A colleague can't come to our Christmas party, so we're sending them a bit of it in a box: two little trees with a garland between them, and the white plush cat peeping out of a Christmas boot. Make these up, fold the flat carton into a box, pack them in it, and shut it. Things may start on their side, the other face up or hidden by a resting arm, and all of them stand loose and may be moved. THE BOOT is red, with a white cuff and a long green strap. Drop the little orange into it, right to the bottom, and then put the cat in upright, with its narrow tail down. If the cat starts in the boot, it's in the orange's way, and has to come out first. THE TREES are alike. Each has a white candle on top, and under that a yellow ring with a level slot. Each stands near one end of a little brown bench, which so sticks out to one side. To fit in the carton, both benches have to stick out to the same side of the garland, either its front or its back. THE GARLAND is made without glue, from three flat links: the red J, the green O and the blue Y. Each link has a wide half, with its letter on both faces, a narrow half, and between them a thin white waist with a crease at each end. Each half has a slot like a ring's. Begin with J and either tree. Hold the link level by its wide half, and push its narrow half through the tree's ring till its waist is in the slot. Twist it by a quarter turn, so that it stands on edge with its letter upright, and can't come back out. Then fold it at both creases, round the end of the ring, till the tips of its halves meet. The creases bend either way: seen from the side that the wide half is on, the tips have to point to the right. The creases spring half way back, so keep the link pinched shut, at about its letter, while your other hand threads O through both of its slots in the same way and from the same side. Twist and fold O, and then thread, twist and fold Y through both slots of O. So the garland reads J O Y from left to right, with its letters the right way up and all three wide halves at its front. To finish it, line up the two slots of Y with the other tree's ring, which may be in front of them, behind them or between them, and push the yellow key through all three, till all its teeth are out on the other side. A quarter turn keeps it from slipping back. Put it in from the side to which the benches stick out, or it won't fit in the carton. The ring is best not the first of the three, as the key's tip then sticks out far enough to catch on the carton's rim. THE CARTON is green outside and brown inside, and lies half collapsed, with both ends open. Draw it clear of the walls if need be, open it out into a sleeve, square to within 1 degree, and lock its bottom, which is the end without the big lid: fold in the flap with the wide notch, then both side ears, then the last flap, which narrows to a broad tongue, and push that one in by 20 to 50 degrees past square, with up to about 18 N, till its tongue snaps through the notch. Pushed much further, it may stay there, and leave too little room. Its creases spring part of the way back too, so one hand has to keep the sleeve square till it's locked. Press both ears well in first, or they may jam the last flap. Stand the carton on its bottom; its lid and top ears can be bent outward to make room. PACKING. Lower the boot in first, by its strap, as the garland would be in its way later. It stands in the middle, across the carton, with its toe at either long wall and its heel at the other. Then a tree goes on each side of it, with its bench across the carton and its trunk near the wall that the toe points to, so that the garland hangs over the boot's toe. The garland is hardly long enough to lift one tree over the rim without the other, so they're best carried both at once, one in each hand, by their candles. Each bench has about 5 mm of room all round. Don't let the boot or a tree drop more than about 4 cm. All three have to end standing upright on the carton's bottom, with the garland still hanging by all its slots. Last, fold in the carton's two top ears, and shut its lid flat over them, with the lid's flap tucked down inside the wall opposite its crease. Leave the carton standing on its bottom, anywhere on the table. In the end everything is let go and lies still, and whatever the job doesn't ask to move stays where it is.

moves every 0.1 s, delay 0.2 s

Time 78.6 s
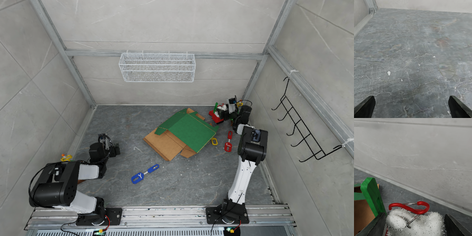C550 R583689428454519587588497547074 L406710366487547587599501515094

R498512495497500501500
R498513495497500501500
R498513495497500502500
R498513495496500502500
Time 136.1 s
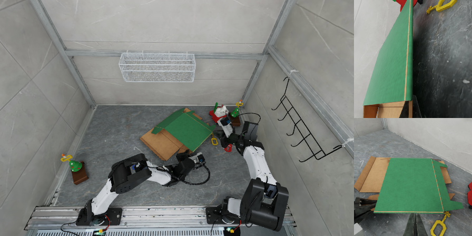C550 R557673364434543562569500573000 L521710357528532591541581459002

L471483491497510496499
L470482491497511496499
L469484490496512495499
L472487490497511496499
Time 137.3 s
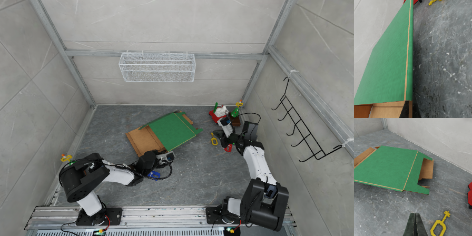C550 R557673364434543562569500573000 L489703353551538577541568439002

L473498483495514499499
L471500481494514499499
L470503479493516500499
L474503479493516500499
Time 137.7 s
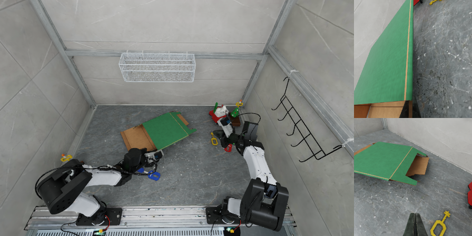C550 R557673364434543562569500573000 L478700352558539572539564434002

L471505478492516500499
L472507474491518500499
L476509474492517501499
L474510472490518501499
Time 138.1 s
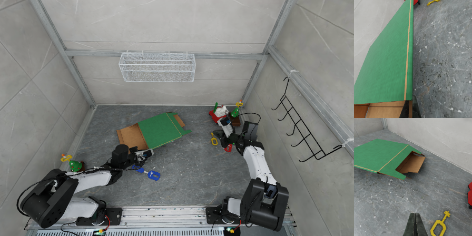C550 R557673364434543562569500573000 L466698351564540566536560429002

L472511470489519500499
L477509471489517500499
L476506472489518499499
L475505470488519498499
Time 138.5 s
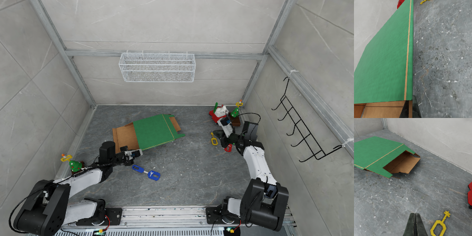C550 R557673364434543562569500573000 L454698349569543558530556423002

L478506470489518498499
L479509468486518497499
L481511465484518496499
L488510466485515495499
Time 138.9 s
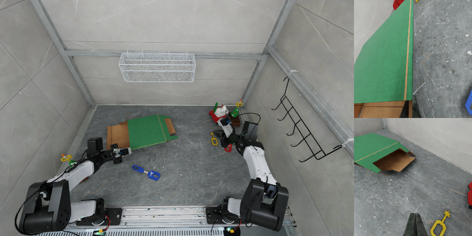C550 R557673364434543562569500573000 L443697349573547550521554418002

L498512468482512494499
L505514472479510493499
L507513480475508492499
L508510484474505492499
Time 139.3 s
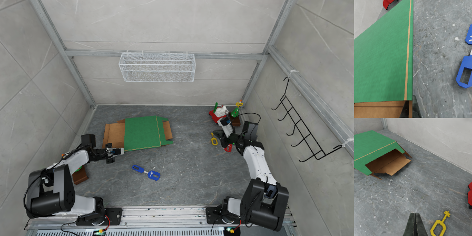C550 R557673364434543562569500573000 L437700348577551538513545412002

L509505485473504492499
L509504485471503493499
L508504482475503494499
L509504481476503495499
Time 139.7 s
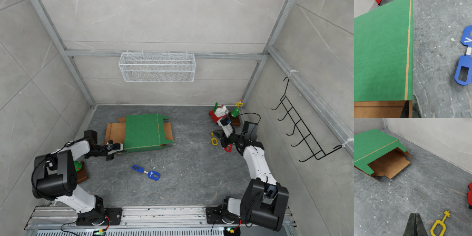C550 R557673364434543562569500573000 L436702352580553528514529405002

L509503480476502496499
L509504481476502496499
L509504481475502496499
L509504482474503496499
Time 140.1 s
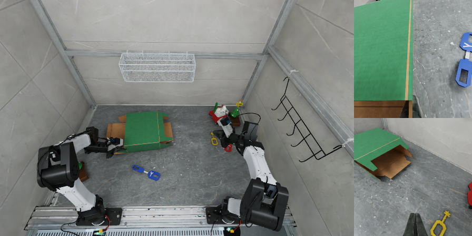C550 R557673364434543562569500573000 L436702354582553522515518403002

L509503482474503497499
L509503479477503498499
L508503476481502499499
L508503474484502499499
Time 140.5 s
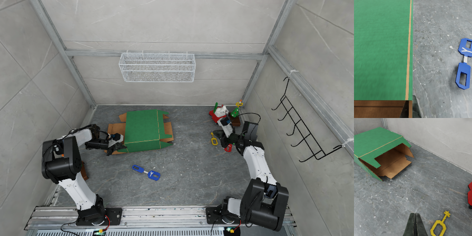C550 R557673364434543562569500573000 L435703357583553516515506401002

L508503474484502499499
L508503474484502499499
L508503474484502499499
L508503474485502499499
L508503474484502499499
L508503475485502499499
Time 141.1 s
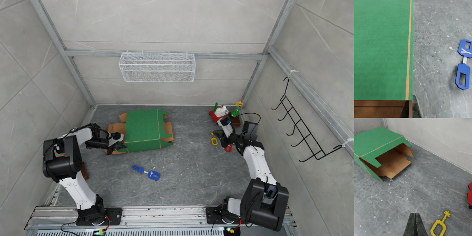C550 R557673364434543562569500573000 L436703357583553515515505401002

L507503475486502499499
L507503476487503499499
L507503476487503499499
L507503476487503499499
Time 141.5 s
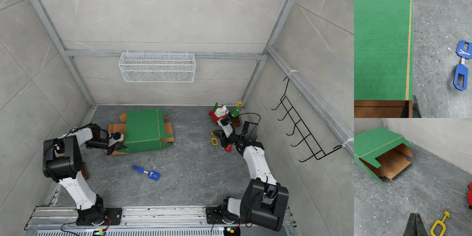C550 R557673364434543562569500573000 L436703356584553514515503401002

L507503477487503499499
L507503477488503499499
L506503479489502499499
L505502481490502499499
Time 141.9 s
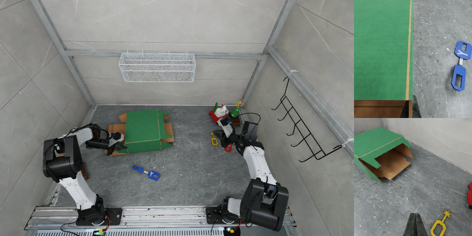C550 R557673364434543562569500573000 L436703355584553513514501401002

L505502481490502499499
L505502481490502499499
L505502481490502499499
L505502481490502499499
L504502482491502499499
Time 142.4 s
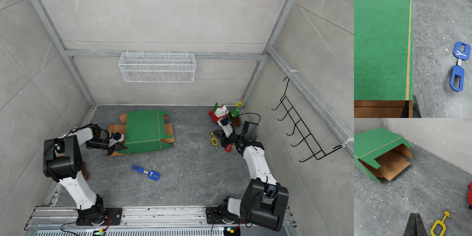C550 R557673364434543562569500573000 L437703355584553512514500401002

L503502485492501500499
L502502489494501500499
L502502492495500500499
L501502493496500500499
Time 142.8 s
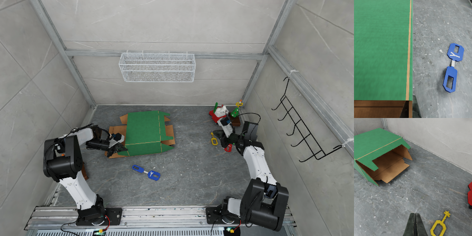C550 R557673364434543562569500573000 L437703352585553509513495401002

R485503503500495501500 L501502493496500500499
R470505505501490502500 L501502493496500500499
R463507506501487502500 L501502493496500500499
R459509508500485503500 L501502493496500500499
R458508508501484503500 L501501494496500501499
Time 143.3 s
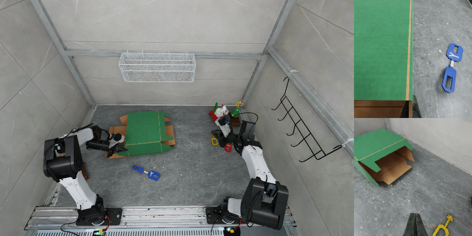C550 R550674364430543557563499578000 L438703352585552509513495401002

R459504509502485503500 L501501494496500501499
R458501509503484504500 L500501494497500501499
R457499509503484504500 L500501495497500501499
R459500509503484504500 L500501495497500501499
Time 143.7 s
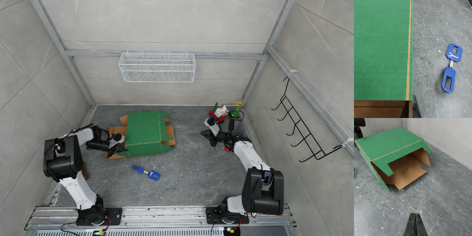C550 R538678366421542545550501586000 L438703352585552508513495401002

R457502508503483504500 L500501495497501501499
R458502507503484504500 L500501495497500501499
R459503507503484504500 L500501495497500501499
R471501504502488503500 L500501495497500501499
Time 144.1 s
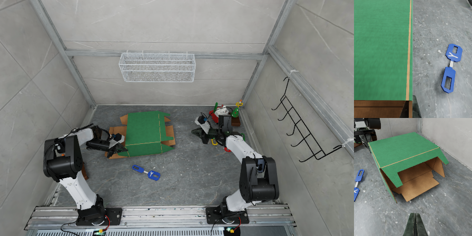C550 R525679369414539532536502593000 L438703352585552508513494401002

R476500504502490503500 L500501495497500501499
R479500503502491502500 L500501495497500501499
R477502502502490502500 L500501495497500501499
R479503501501491502500 L500501495
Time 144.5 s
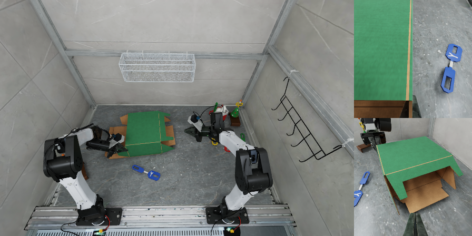C550 R517679370410537524527501596000 L438703352585552508513494401002

R483504500501492502500 L500501496
R486504500500493502500 L500501497
R486503500500494502500 L500501497
R486503500500494502500 L500501498
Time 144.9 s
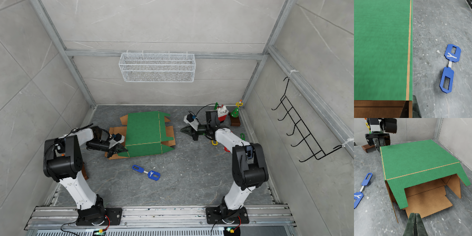C550 R513680371409536519520500598000 L438703351585552507513493401002

R486503499500494501500 L500501498
R488503500500494501500 L500501498
R491503500500495501500 L500501498
R494504498499496501500 L500501498
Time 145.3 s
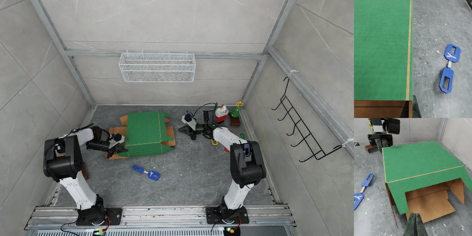C550 R509680372408535516517498599000 L438703351585552507513493401002

R495505496498497501500 L500501498
R495505496497497501500 L500501498
R495506496497497501500 L500501498
R495506496497497501500 L500501498
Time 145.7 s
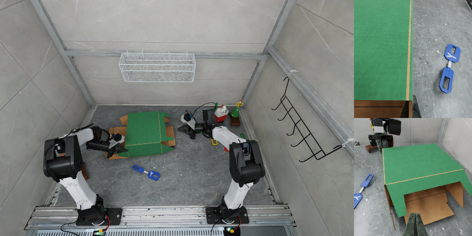C550 R509680372408535515515498599000 L438703351585552507513493401002

R495506497497498501500 L500501498
R495506497497498501500 L500501498
R495506497497498500500 L500501498
R495506497498498500500 L500501498
R496506497498498501500 L500501498
R496506497497498501500 L500501498
R496506497497498500500 L500501498
R496506497497498500500 L500501498
R496506497497498500500 L500501498
R496506497497498501500 L500501498
R496506497497498501500 L500501498
R496505497497498501500 L500501498
R497505498 L500501498
R497504498 L500501498
R497504498 L500501498
R497504498 L500501498
R497504498 L500501498
R497504498 L500501498
R497504498 L500501498
R497504498 L500503497502500501499
R497503498 L500504495506500502499
R498501498 L500506495509500502499
L500508497512500503499
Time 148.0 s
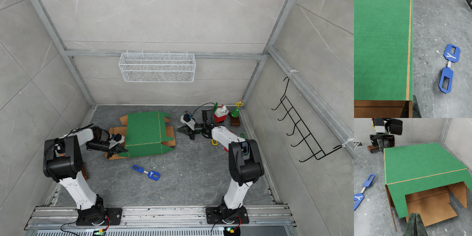C550 R508681371407535513514500599000 L438703350585552508513493401002

L499508502511501502499
L498507505508501502499
L497507507506501502499
L497507507505501502499
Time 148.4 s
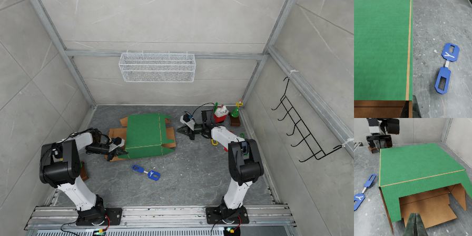C550 R508681371407534513514500599000 L439703347584552511513499401002

L497507507505501502499
L497507507505501502499
L497507507505501502499
L497507507506501502499
L498507506505501502499
L499507504505501502499
L499507503504501502499
L500507502504501502499
L500507502504501502499
L499507502504501502499
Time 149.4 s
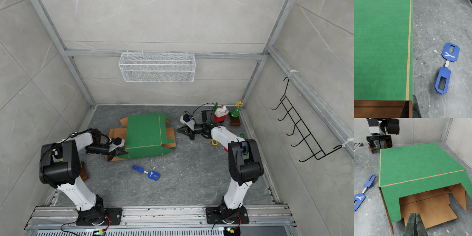C550 R508681371407534513514500599000 L439703347584552511513499401002

L499507502503501501499
L499507502503501501499
L499507503503501501499
L499507503503501501499
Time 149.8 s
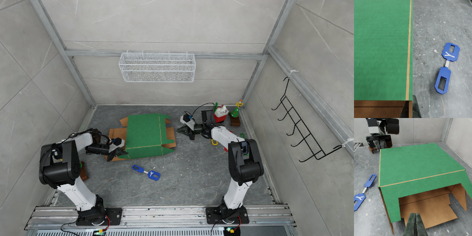C550 R508681371407535512513501599000 L439703347584552511513500401002

L499507503503501501499
L499507503503501501499
L499507502
L500508502502501501499
L500508502
L500508502
L500508502
L500508502
L500508502
L500508502
L500508502
L500508502
L500508502
L500508502
R491508492500494494500 L500508502
R482516483500488489500 L500508502
R476524478500485486500 L500508502
R478536475499485484500 L500508502
R488546481498490487500 L500508502
R495548489498495492500 L500508502
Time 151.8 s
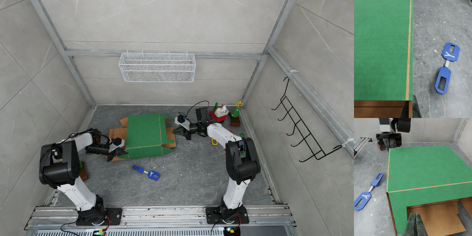C550 R500682365409541500499498600000 L439703347584552511513500401002

R497546496499499499500 L500508502
R495546498500500503500 L500508502
R488542499500500508500 L500508502
R482536500500500511500 L500508502
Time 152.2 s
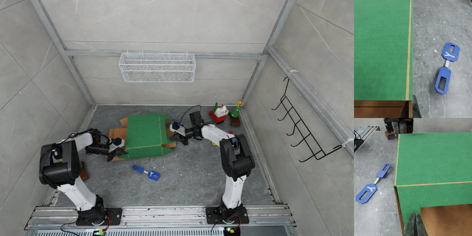C550 R497695362410543494494500600000 L439703347584552511513500401002

R477532500500501512500 L500508502
R473528499500501513500 L500508502
R472521499500501512500 L500508502
R472514499500502513500 L500508502
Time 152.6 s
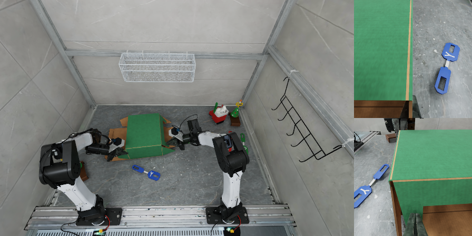C550 R492702361406533493493500600000 L439703347584552511513500401002

R492506500500503507500 L500508502
R513502501501504502500 L500508502
R531499503501504497500 L500508502
R542497503501504495500 L500508502
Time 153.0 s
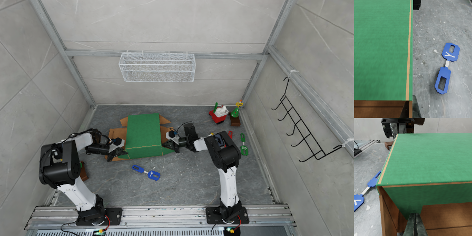C550 R487705361403524494494501600000 L439703347584552511513500401002

R545495498502505492500 L500508502
R541497489501504489500 L500508502
R530504471500502484500 L500508502
R522510459499503480500 L500508502
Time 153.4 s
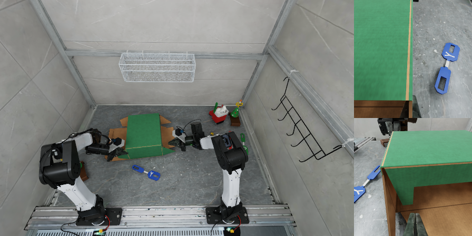C550 R499702363404529500500499600000 L439703347584552511513500401002

R514519459498503479500 L500508502
R507524464498503480500 L500508502
R498532480498503484500 L500508502
R494538489498504487500 L500508502
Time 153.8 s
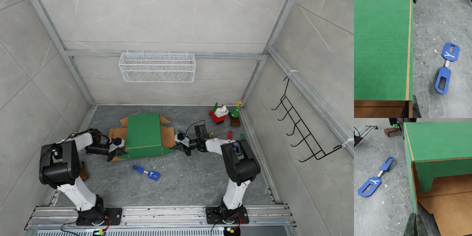C550 R502701352410543500500499600000 L439703347584552511513500401002

R491539496499504489500 L500508502
R489540499500504491500 L500508502
R494532502500504493500 L500508502
R500522503501504495500 L500508502
